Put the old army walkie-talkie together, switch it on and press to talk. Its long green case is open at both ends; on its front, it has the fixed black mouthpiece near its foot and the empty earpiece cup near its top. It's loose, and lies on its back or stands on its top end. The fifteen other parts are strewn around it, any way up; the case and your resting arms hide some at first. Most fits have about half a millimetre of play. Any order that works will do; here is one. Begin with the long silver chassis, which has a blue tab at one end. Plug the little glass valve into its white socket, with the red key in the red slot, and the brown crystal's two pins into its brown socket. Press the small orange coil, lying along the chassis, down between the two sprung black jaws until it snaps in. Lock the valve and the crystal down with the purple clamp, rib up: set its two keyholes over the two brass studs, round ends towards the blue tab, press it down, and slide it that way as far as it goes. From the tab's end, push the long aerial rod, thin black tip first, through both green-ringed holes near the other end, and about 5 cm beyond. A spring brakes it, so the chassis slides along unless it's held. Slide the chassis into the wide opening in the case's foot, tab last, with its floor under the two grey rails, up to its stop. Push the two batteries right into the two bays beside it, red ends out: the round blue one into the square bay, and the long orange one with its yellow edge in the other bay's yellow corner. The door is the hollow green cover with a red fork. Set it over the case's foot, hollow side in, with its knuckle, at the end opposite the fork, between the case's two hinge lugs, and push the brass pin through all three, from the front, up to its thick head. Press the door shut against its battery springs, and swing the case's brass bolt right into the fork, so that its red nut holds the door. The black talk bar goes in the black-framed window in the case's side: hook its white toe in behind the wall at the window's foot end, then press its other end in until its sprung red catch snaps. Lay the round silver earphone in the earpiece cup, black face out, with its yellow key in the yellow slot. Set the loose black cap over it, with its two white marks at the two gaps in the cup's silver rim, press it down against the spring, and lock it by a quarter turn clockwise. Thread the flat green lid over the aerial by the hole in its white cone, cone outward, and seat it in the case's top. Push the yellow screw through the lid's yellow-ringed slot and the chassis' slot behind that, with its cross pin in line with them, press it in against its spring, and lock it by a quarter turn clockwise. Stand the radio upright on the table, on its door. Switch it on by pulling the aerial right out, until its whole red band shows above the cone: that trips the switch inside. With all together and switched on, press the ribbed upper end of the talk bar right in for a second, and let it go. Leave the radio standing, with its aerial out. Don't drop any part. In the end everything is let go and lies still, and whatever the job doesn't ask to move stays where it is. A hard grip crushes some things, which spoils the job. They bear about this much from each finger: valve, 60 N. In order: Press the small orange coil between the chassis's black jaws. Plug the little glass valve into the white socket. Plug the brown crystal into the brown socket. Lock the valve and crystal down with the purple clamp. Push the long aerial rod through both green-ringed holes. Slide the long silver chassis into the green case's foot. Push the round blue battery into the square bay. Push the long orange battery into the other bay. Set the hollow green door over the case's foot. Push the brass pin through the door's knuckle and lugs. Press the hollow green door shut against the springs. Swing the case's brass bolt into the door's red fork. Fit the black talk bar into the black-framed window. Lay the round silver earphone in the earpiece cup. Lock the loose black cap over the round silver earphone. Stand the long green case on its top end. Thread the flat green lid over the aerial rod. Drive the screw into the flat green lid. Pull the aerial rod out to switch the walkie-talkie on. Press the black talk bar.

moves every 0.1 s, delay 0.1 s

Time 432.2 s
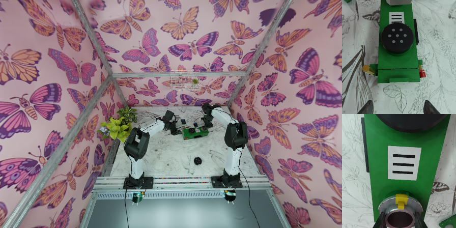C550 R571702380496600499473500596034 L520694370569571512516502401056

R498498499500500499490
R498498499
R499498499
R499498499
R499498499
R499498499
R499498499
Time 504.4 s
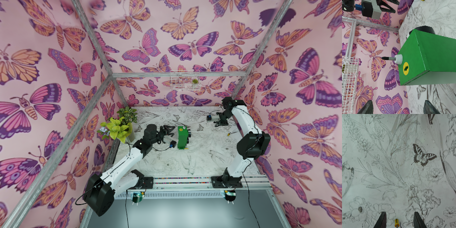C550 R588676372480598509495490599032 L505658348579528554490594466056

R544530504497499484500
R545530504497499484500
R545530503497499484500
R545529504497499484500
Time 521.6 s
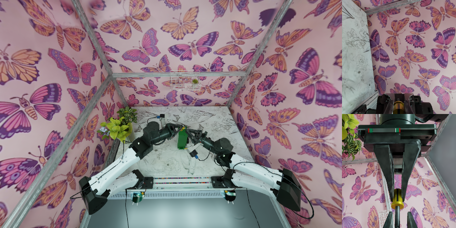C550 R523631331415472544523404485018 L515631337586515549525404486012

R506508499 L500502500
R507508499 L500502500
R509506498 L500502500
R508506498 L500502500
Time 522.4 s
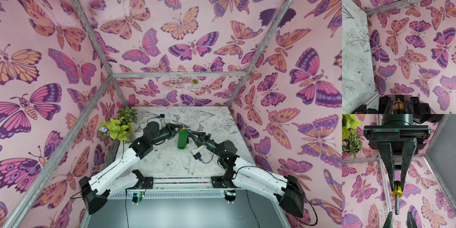C550 R527633329414473544523404485018 L515631337586515549525404486012

R501505503
R501504503
R501504503
R500503502
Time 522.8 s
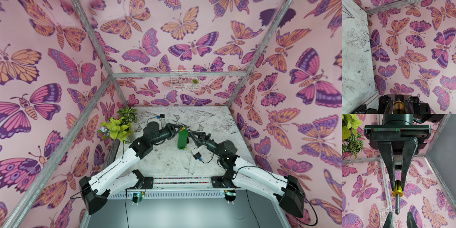C550 R527633329414473544522404485018 L515631337586515549525404487012

R500503501
hold
hold
hold
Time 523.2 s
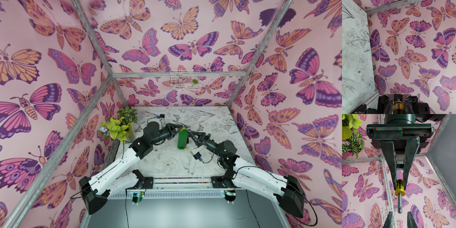C550 R527634329414474544522403486018 L515631337586515549525404487012

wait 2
R513505494498500500500 L500503503500498506490
R525510488497500500500 L501504506500497512490
R527510486497499500500 L501503507501497514490
R522510488492497501500 L499499508503496517490
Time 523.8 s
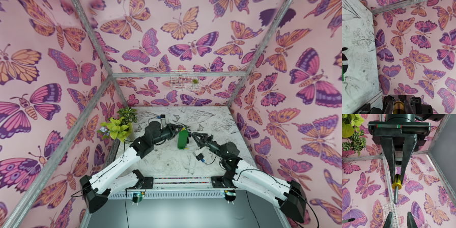C550 R534635327416473546524404486018 L516633338583523550532406489012

R515515493485496500500 L498501508504495520490
R509522500478495499500 L498503510504494523490
R506523504474494500500 L497506511504493526490
R502522507472494501500 L495509512504493527490
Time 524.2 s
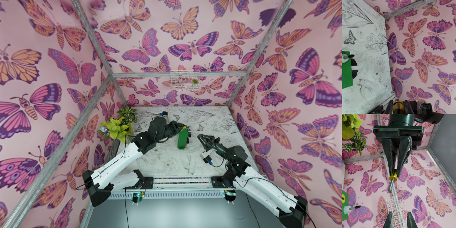C550 R540638327415478548526403500018 L517633341576536554550414489012

R502517506471494502500 L493509512504493528490
R501510505472494504500 L492510512504493528490
R502505505473494505500 L491509512503493528490
R502506505473494505500 L491509512503492528490
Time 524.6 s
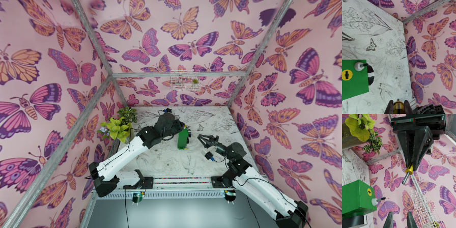C550 R542644330415490551527408528018 L518635344562552559570429490012

R501507505472494504500 L490509512503492529490
R501507504472493504500 L489510512503492529490
R500506503472493505500 L488510512503492529490
R501507503472493505500 L487510512503492529490
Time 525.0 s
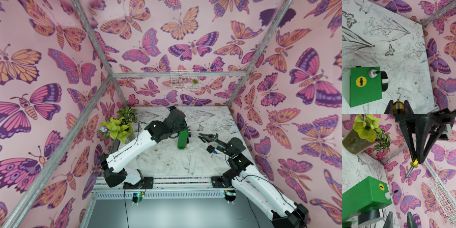C550 R544648335414501551530421553018 L519636348543564564585448493012

R500506502473493505500 L487509511503493529490
R500505502473493505500 L486511511503493530490
R500505501474493505500 L485513510503492530490
R501505501473493505500 L485517510503492529490
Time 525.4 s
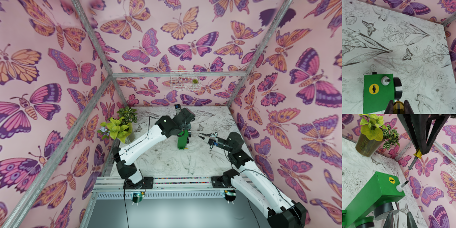C550 R545652338412512546531440574018 L520639351523570567596471498012

R501505501474493505500 L485521509503493528490
R500504501474492505500 L484524508502494525490
R500504501474492505500 L485523507503494522490
R500504500474492505500 L487520505503496516490
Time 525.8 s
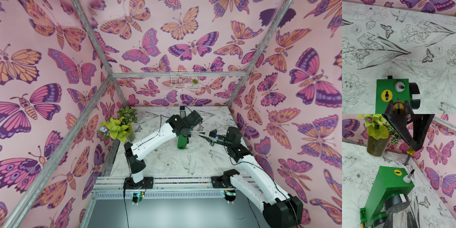C550 R547656342410520539530464588018 L520646353504573568600492502012

R500504500473493505500 L489519504502497512490
R500503499474493505500 L491514503502498508490
R501502499474493506500 L493504503502498505490
R501504499474493506500 L494498503503498503490
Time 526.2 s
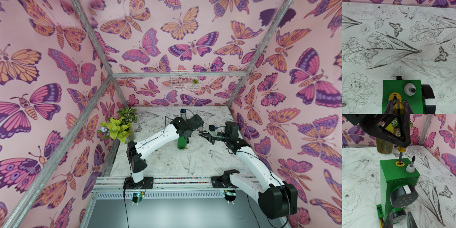C550 R548661345409527530529491595018 L518652354498573568600499503012

R501505499473493506500 L494496503503498503490
R499504499474492506500 L494497502502499503490
R498503499475493506500 L494497502502499503490
R497500496483493505500 L494498501501499503490
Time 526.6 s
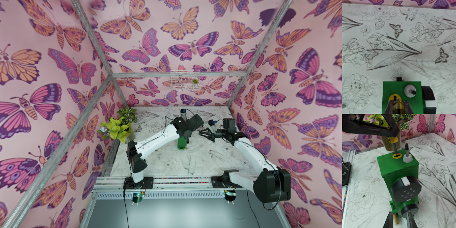C550 R549665348407531520526519595018 L518652354498572569600499504012

R494498494489494505500 L495498501501499503490
R491496494493495504500 L496499500
R489495496495495504500 L497499500
R489496498494496504500
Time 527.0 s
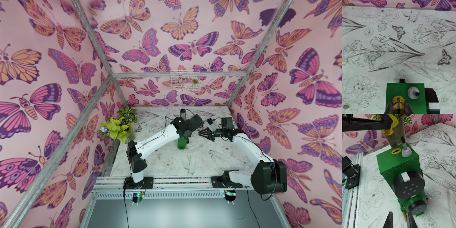C550 R549667348406532515525530592018 L517651354495571570600502505012

R487496498495495504500
R487495499496495504500
R489494499498496504500
R492492499500496504500
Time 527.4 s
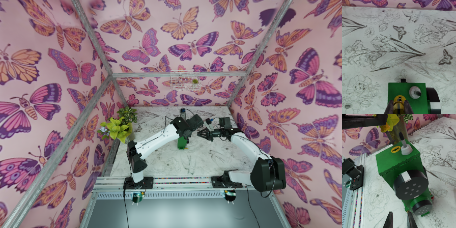C550 R546669348406532512524536590018 L517651354495571570600502505013

R493491499501496504500
R494491498501496503500
R494492497501496503500
R494491497501496503500
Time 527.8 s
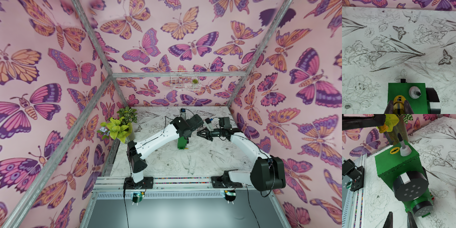C550 R546669348406532512524536590018 L517651354495571570600502505013

R495492498501496503500
R496494499501497502500
R498497499
R499500498
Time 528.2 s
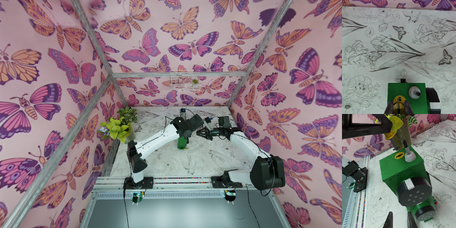C550 R545667348405529510520536591018 L517651354495571570600502505013

hold
hold
hold
L500502501498500499490
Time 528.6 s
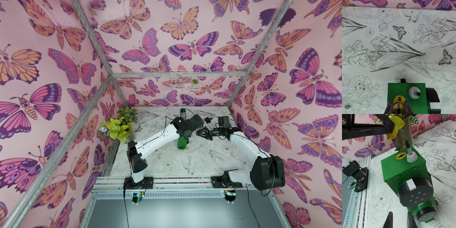C550 R545667348405529509520536591018 L517651354495571570600502505013

L500504502496500499490
L501505501496500499490
L501507501495500500490
L500508499496500500490
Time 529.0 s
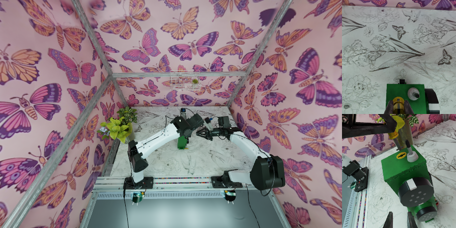C550 R545667348405529509520536591018 L517651355495572569600502505013

L500507499496501500490
L499506498497500499490
L499505498
L499505498
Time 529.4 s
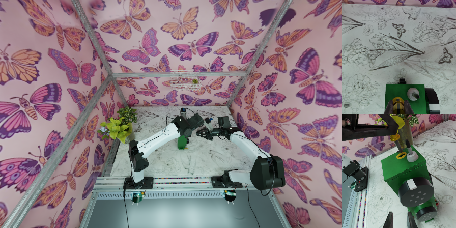C550 R545667348405529509520536591018 L517652355495573568600502505013

L499505498
L499505499
L499504499
L499504499
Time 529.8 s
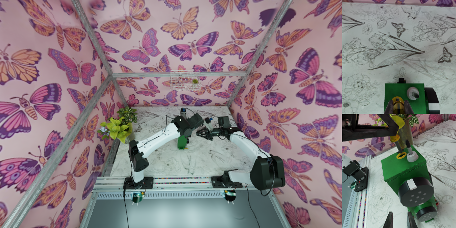C550 R545667348405529509520536591018 L518652355496574567600502505013

L499503499
L499502499
hold
hold
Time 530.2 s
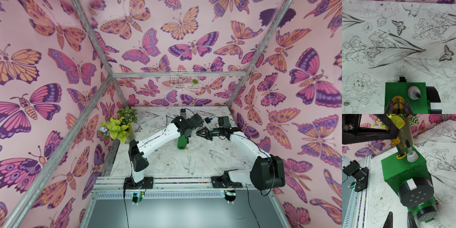C550 R545667348405529509520536591018 L517654355495575566600502504013

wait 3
L499500500
hold
L500501500
L500500500
L500501500
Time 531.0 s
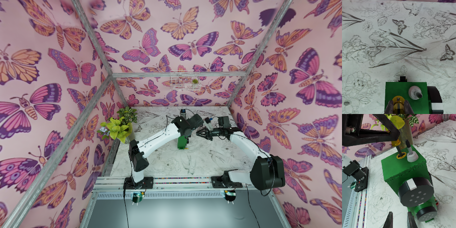C550 R545667348405529509520536591018 L517655355495575566600503505013

L500500500
L500499500
L500498500
L499499500
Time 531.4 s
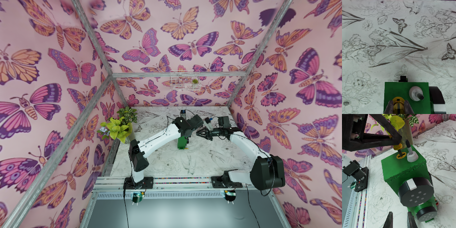C550 R545667348405529509520536591018 L517657355494575565600504505013

L499498500
L499496500
L499494500
L499493500
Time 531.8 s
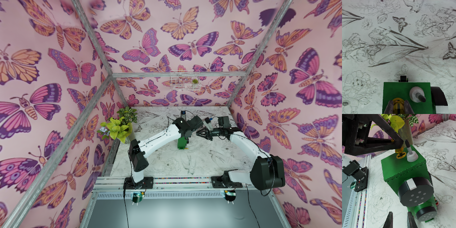C550 R545667348405529509520536591018 L517658355494576565600504505013

L499492500
L499492500
L499492500
L499493500
L500495500
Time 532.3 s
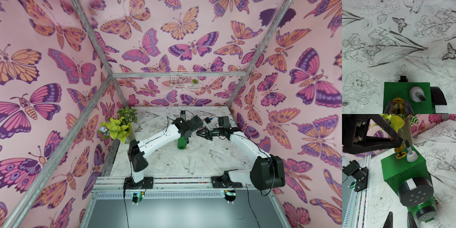C550 R545667348405529509520536591018 L517657355495575566600503505013

L500498500
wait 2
L501502499
L502504499500501501490
L502506499
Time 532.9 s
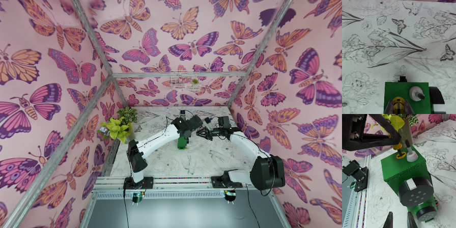C550 R545667348405529509520536591018 L517657355496575566600502505013

L502507499
L502506498
L501506498501502500490
L501505498
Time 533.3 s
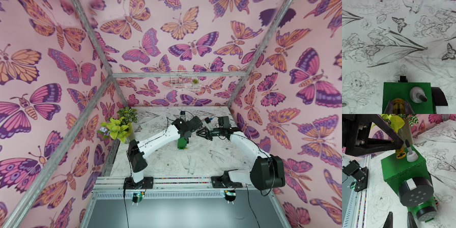C550 R545667348405529509520536591018 L517659355495575566600502505013

L501504498
L501505498
L501507498
L501505498
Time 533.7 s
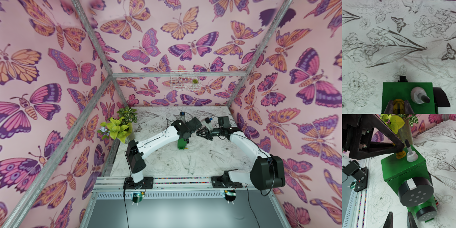C550 R545667348405529509520536591018 L517661355497574567600500505013

L501504498
L500504499
L500504499
L500504498
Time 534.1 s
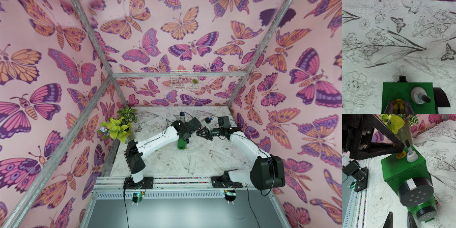C550 R545667348405529509520536591018 L517661355497574567600500504013

L500504498
L500503499
L500503499
L500503499
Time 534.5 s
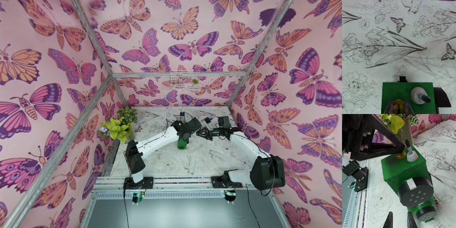C550 R545667348405529509520536591018 L517661355497574567600501504013

L500503499
L500503499
L500503499
L500503499
L500503499
L500503499
L500503499
L499503500499505501490
L499504501499510501490
L500504500498515501490
L502503500498518500490
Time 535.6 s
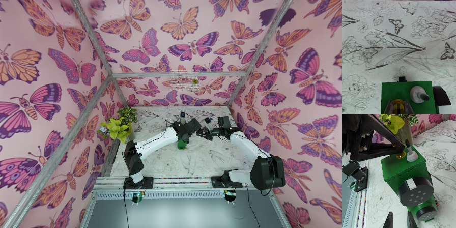C550 R545667348405529509520536591018 L517661354501572569600502497013

L502504500497519500490
L502504500497520500490
L503504500497520501490
L503504500497520501490
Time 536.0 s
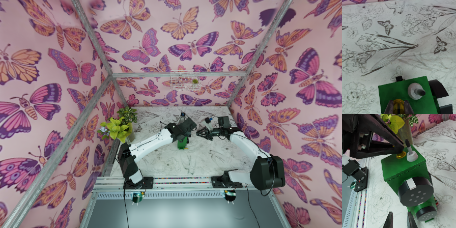C550 R545667348405529509520536591018 L517661355513573568598501480013

L502504499498520501490
L501504499498521501490
L501504498498521501490
L501504498498521502490
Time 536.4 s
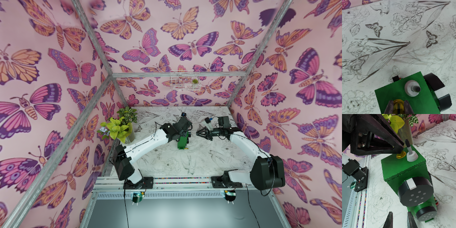C550 R545667348405529509520536591018 L518661355525573564593501462013

L501504498498521502490
L502504498498521501490
L501505497498521501490
L502504497498521501490
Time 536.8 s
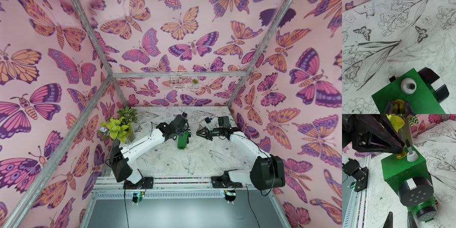C550 R545667348405529509520536591018 L518661355535573559585502447013

L502504497498521501490
L501504497498521501490
L501504497499521501490
L501504496499521501490
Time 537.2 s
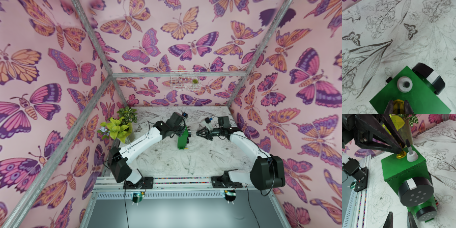C550 R545667348405529509520536591018 L518661355546574549572501431013

L501504496499521501490
L501504496499521501490
L501504497499521501490
L501504497499521501490
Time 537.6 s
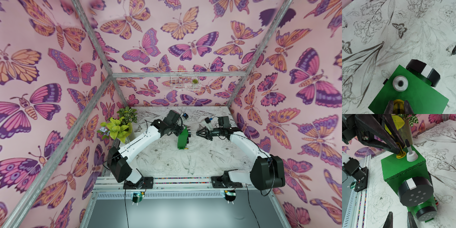C550 R545667348405529509520536591018 L518661355554573541558502419013

L501504497498521501490
L501504497498521501490
L501504497498520501490
L501504497498520501490
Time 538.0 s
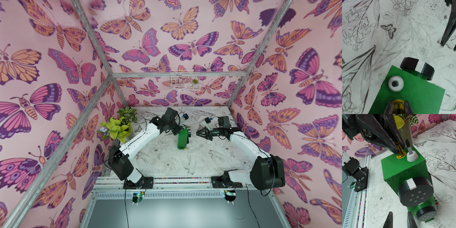C550 R545667348405529509520536591018 L519661354561574530542503409013

L500504497498520501490
L500504497498520501490
L500504497498520501490
L500504497498520500490
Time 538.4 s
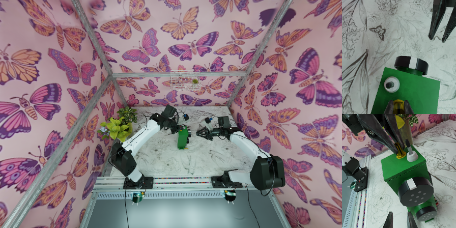C550 R545667348405529509520536591018 L519661354564574518524503403013

L499504497498520500490
L499504497499521500490
L499504498499515500490
L499504498498510500490
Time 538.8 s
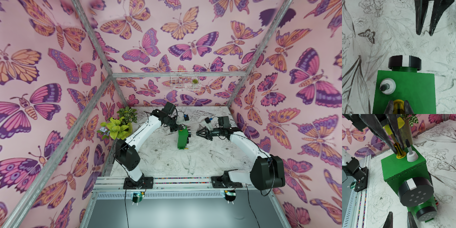C550 R545667348405529509520536591018 L519661354567574506506503400013

L499504499498505500490
L500503500498503500490
L500503501
L500503501
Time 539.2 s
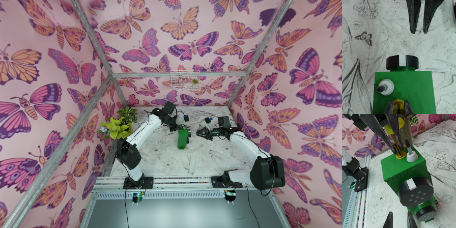C550 R545667348405529509520536591018 L519661354567574505502504400013

L500503501
L500503501
L500503501
L500503501
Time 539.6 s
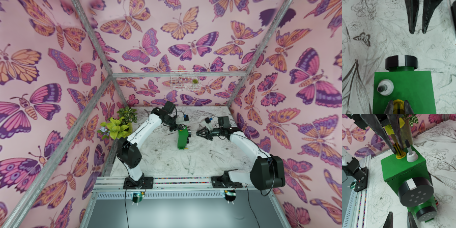C550 R545667348405529509520536591018 L519661354567574503501502400013

L500503501
L500503501
L499503501
R496486502503502498500 L499502501500499501514
R492472504505504496500 L500501500500500500512
R489459506508506495500 L500500500500500500510
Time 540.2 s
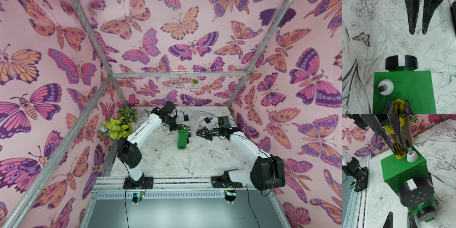C550 R543665347405531510521535591018 L519663354566575501501500400024

R486453510512509493500 L502493500502501498500
R484458513512512492500 L501493500
R483474516512514490500 L491482500502500497500
R484485520512515490500 L480471501502499496500
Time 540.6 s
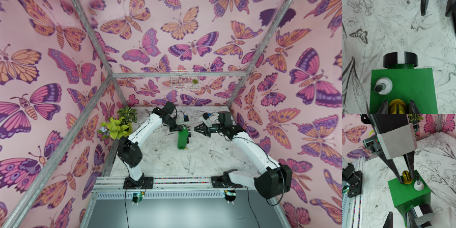C550 R537650348408534519527520594018 L519663354566575501501500400024

R491494519509514492500 L481470501503499496500
R490507522512515492500 L478465502504496492540
R487518524516516491500 L478460501505494488540
R490517519514513493500 L485460498506496488540
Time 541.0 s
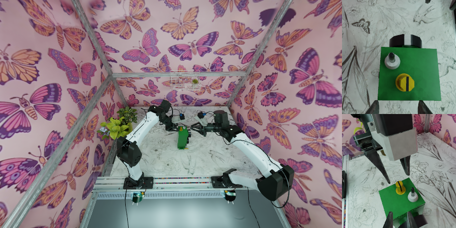C550 R531653351414541531537508593018 L510662356564577502508496400063

R498510518509510496500 L481456498507492484529
R504497518507508499500 L480457498507490482519
R503494513506506500500 L476457501507486479505
R503496510504504500500 L473454509509483477500
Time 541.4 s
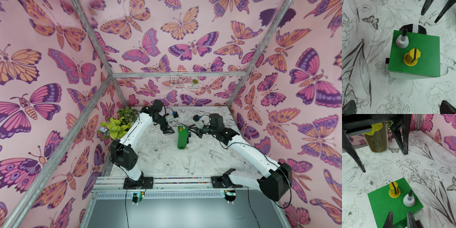C550 R530656353418542538542500591018 L499659357568573510521494402091

R503497508503503500500 L475454510511483476500
R502498506502502501500 L477453511511483476500
R501499504 L477453511512483476500
R501500503 L477451512512484476500
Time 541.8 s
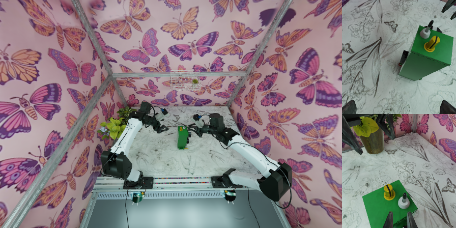C550 R530655354418541541544498590018 L487656361573563528542490410091

R501502501 L477453511513485477500
R501503500 L478454511514486478500
R500503499 L486465508515490481500
R500503499 L493472507516494484500
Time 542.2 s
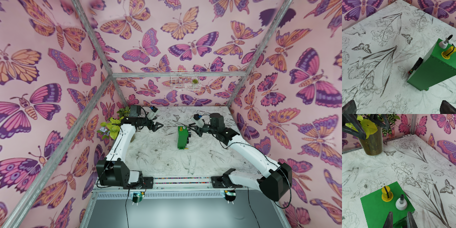C550 R530655355418540541544498590018 L477654364574551544559483421091

L505486505518502488500
L512494505520507492500
L513488503520508494500
L517490504522510496500
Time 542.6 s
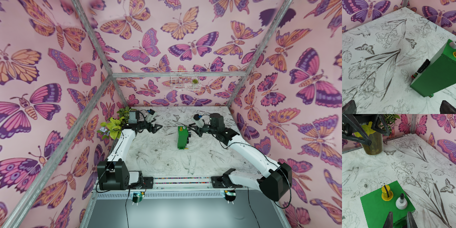C550 R530655355418541541544498590018 L477663365576546547559481422091

L521495504522512497500
L525506502521515498500
L526509500521517498500
L528506499523518496500
